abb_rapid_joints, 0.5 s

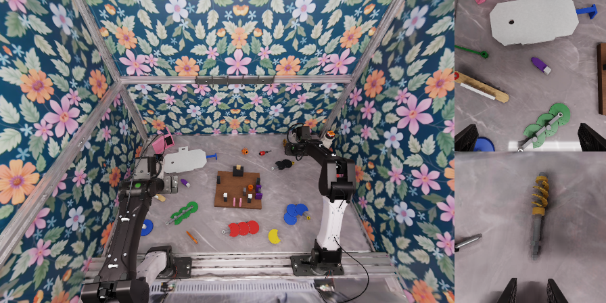R joints -1 126 99 -28 -4 6, 559 -304 60, 55 6 -83, -6 -99 -12, 28. L joints 5 59 60 -56 3 3, 270 316 211, 57 0 -82, 0 -100 0, 94. Camera -119 62 883, 64 -1 -77, -1 -100 0
T_ROB_R: MoveAbsJ [-1.4,126.4,99.4,-27.9,-4.0,5.6], vmax, fine, tool0;
T_ROB_R: g_MoveTo 27.6;
T_ROB_L: MoveAbsJ [4.6,58.6,60.2,-55.6,3.0,2.8], vmax, fine, tool0;
T_ROB_L: g_MoveTo 94.1;

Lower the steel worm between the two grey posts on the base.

T_ROB_R: MoveAbsJ [-1.1,129.6,99.9,-24.8,-2.7,8.3], vmax, fine, tool0;
T_ROB_R: g_MoveTo 28.0;
T_ROB_L: g_MoveTo 94.2;
